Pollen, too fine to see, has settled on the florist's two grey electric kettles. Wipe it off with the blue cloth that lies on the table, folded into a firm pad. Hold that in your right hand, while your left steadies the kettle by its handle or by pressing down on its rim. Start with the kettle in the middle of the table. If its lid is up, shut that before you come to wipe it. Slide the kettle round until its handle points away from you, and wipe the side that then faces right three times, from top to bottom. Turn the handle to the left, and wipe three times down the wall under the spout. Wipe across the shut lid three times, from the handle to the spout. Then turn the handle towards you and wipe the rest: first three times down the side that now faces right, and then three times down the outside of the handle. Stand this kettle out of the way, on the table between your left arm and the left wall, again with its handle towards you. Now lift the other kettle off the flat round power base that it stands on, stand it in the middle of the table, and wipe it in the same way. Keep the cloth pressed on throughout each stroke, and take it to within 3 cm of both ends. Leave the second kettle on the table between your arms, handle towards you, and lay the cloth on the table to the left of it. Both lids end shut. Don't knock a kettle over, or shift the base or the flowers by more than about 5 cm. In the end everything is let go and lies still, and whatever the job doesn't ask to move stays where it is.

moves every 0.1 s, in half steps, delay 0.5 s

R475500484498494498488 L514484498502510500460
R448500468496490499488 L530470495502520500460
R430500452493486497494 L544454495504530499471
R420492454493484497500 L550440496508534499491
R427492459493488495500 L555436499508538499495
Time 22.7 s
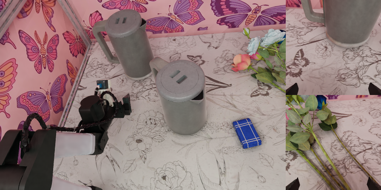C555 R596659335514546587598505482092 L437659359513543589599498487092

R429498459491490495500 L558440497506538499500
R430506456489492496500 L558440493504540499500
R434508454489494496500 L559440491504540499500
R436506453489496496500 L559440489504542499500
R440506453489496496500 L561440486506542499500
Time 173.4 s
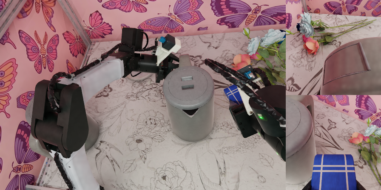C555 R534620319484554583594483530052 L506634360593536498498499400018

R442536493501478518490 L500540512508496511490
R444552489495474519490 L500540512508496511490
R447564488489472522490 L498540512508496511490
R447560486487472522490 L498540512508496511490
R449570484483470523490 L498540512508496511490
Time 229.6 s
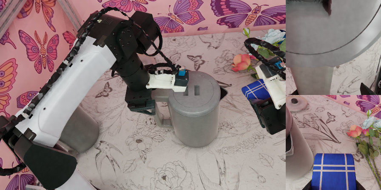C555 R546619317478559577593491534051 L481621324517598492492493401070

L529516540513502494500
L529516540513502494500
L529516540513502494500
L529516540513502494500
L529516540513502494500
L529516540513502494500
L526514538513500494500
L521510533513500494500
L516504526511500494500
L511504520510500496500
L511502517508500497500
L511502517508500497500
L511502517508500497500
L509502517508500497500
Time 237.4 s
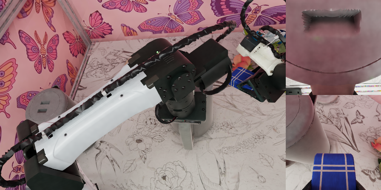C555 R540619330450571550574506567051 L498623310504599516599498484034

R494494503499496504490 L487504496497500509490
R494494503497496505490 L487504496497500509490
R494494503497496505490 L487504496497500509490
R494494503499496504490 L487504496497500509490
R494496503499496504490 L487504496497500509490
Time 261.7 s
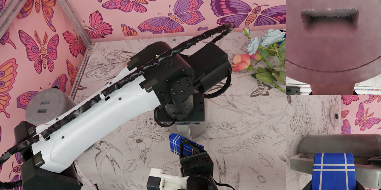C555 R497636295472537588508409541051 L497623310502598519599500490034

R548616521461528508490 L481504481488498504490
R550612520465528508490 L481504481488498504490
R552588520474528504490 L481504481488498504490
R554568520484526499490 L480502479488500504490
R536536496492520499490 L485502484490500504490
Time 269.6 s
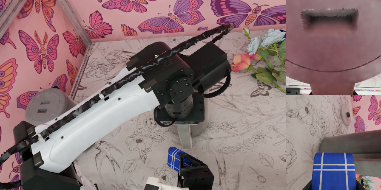C555 R494634286472545585520416551051 L497623310503598520599499489034

R522494547511508494490 L497506482488502502490
R514532526505504493490 L497506482488502502490
R510562515503500491490 L497504484490502502490
R507574507501498492490 L499504484490500502490
R509594509491500493490 L497504484490500502490
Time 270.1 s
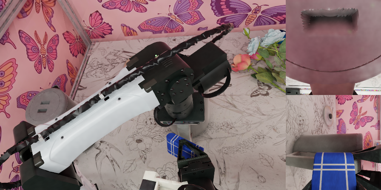C555 R497621292475533591510407536051 L497623310503598520599499489034

R514612512483504495490 L497504484490500502490
R520620513472508500490 L496504486490500504490
R523614515465512512490 L496504486490500504490
R525608514462516518490 L496504486490500504490
R527616514458516517490 L494504487490500504490
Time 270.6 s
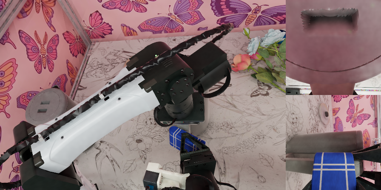C555 R497624295475529592512406533051 L497623310503598520599499489034

R533626515456518513490 L494504489490500504490
R535630515455518511490 L494504489492500503490
R539624516457518509490 L494504487492500503490
R541620516459520507490 L494504489492500503490
R541594516468518503490 L494504489492500503490
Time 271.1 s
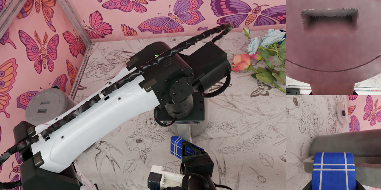C555 R496641295473542587519414548051 L497623311503598520599499489034

R541574518478516499490 L494504489492500503490
R533548503486512498490 L496504490492502503490
R525536492489510496490 L497504492494502503490
R520528485491508495490 L499502494
R517526479493504493490 L499502494496502501490
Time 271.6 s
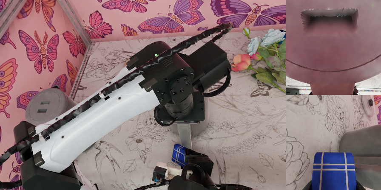C555 R496658295470560574530432567051 L497623311503598520599499489034

R511522478495502493490 L501502496
R505516479495500495490 L501502496
R501512480495498497490 L502502498
R497508484
R496506485498498500490 L504502499
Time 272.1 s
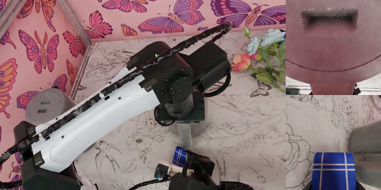C555 R496662294470564570536439571051 L497623311503598520599499489034

R494502485 L504502499498498498490
R494502491
R497502494 L504502499
L504502499
L504502499
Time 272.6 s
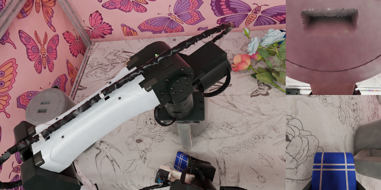C555 R496663291471566569534440572051 L497623311503598520599499488034

L504502499
L504502499
L504502499
L504502499
R470494503496510511490 L504502499
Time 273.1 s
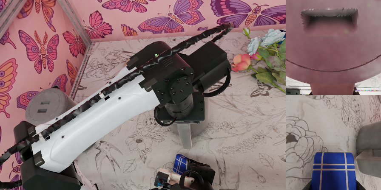C555 R496663289470566568535441573051 L497623311503598520599499488034

R442488503493522519490
R446488503493522519490
R448494514492528524490
R456504527490534524490 L504502499
R447510547488540528490
R445510559489542530490
R468508552492534524490
R475510559491534522490
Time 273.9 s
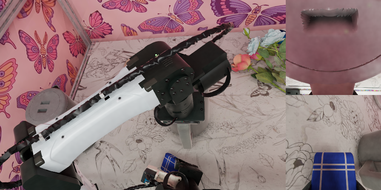C555 R486660290469565569547447571051 L497623311503598520599499488034

R474514563489534522490
R475512557491528520490
R475514563491530522490
R476518565490532524490 L504502499
R475516557489526522490
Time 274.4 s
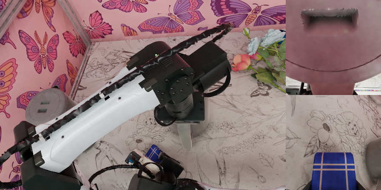C555 R474661298473564572569461561051 L497623311503598520599499488034

R476518565487528522490
R476518567486530525490 L504502499
R475516557487524522490 L504502499
R480518556487524522490
R485520549485522521490
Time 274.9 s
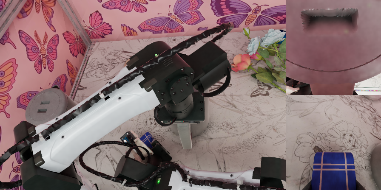C555 R466662309477563574583473549051 L497623311503598520599499488034

R482518550485520521490
R488518538486514516490
R499530520489508508490
R503542506490502502490 L504502499
R502546500492500499490
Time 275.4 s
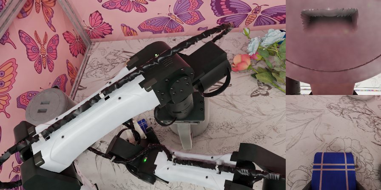C555 R460663322482563576594490531051 L497623311503598520599499488034

R502540500494498499490 L504502499
R500534502494498501490 L504502501
R500530502494498503490
R500536502
R500540502 L504502499
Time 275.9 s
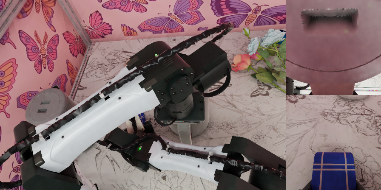C555 R459665328484564575597497524051 L497623311503598520599499488034

R502546500 L504502499
R504542499494496499490 L504502501
R504534499 L504502501
R504528501 L504502499
R502524502 L504502499
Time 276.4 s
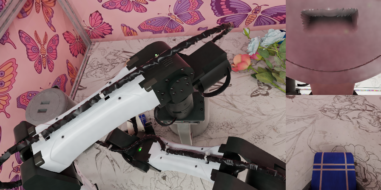C555 R459667328484564575597497523051 L497623311503598520599499488034

R504526501 L504502499
R504526499
R504526499 L504502501
R504526499 L504502499
R504526499 L504502499
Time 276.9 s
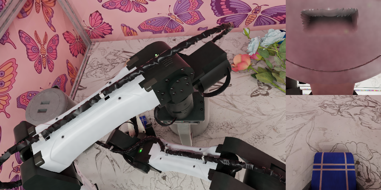C555 R459670328484565575597497524051 L497623311503598520599499488034

R502522500 L504502501
R502518498 L504502501
R504518497 L504502501
R504518497
R504518497 L504502499
R504518497 L504502499
R504518497 L504502501
R504518497
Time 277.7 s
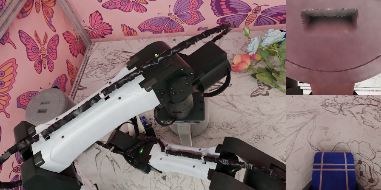C555 R458670327482565574597499524051 L497623311503598520599499488034

R504518497 L504502501
R506518497
R506518497 L504502501
R506516497
R507516495 L504502501
R507516495 L504502501
R508518497 L504502499
R507516495 L504502499
R507516495497498494525 L513482516509498491490
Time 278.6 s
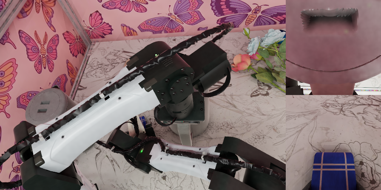C555 R458670328481564574597500525051 L497623311503598520599499488034

R507516495497498494525 L521462533520498483490
R508516497497500494522 L521462531520498483532
R506510497 L521464531520498483532
R506510497 L523464531520498483528
R506510497 L524462535522498482500
R506510497 L526462536522498482500
R506510497 L526462538523498482500
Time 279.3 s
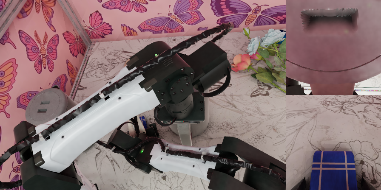C555 R458671328481565574597500525075 L497623311503598519599499488036

R506510497 L528462538523498480500
R505480493 L529462540523498480500
R504450489 L529462540523498480500
R506432489 L529462540523498480500
R504394489 L529416542541496479500
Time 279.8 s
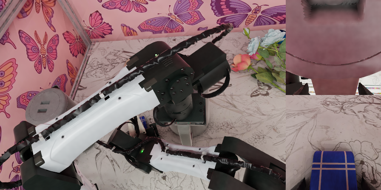C555 R458671328481565574597500525075 L496623309502599517599500488065

R500356488 L529370542557496477500
R493360491506500509500 L527376544555496477500
R489372494508500515500 L513380544552500482500
R491394495509502517500 L496390549549502490500
R489412498508502515500 L492380552549506490500
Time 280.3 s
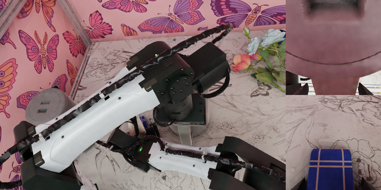C555 R459671327485568572597495525075 L496623309502599517599500488065

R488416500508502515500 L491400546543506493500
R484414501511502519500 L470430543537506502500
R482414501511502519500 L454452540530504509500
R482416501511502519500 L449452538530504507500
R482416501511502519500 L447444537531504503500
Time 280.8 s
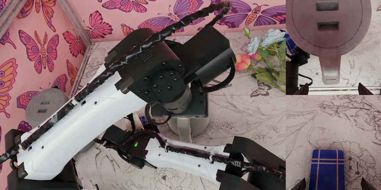C555 R461664326488570570596492525075 L498607311510594534599495486065

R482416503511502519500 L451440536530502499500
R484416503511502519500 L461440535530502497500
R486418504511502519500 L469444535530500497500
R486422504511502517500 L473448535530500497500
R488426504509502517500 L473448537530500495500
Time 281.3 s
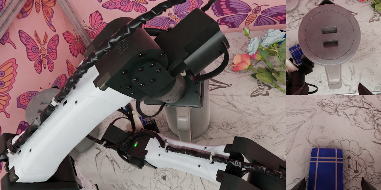C555 R461664325488571570596491526075 L496600315512590542598497479065

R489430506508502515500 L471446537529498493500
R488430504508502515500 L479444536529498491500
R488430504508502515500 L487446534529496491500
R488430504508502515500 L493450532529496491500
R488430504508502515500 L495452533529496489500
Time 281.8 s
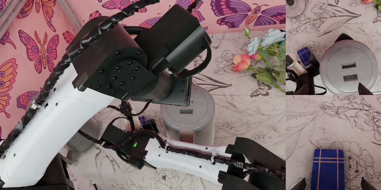C555 R460662325487570570596492526075 L491598316511589544597500476065

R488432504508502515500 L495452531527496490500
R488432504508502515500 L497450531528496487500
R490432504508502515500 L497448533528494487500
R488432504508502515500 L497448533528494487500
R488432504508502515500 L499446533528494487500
